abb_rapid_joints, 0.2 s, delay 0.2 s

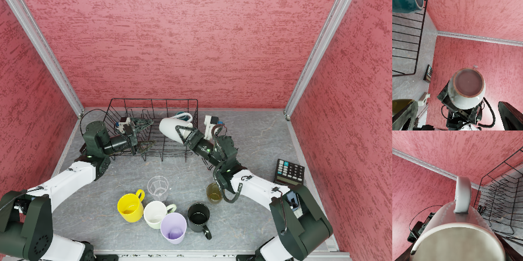R joints 31 88 48 44 -19 67, 375 -14 276, 64 77 5, 35 -23 -91, 79. L joints -11 85 51 28 51 -91, 383 96 261, 47 -88 -9, 14 -2 99, 97. Camera -107 -58 879, 63 -1 -78, 0 -100 1
T_ROB_R: MoveAbsJ [31.3,87.8,47.6,44.4,-18.8,66.6], vmax, fine, tool0;
T_ROB_R: g_MoveTo 78.9;
T_ROB_L: MoveAbsJ [-11.3,85.2,50.6,28.2,50.9,-91.2], vmax, fine, tool0;
T_ROB_L: g_MoveTo 97.5;

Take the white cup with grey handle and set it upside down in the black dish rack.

T_ROB_R: g_MoveTo 38.0;
T_ROB_L: MoveAbsJ [-17.1,90.4,57.4,28.6,44.5,-91.8], vmax, fine, tool0;
T_ROB_L: g_MoveTo 97.8;
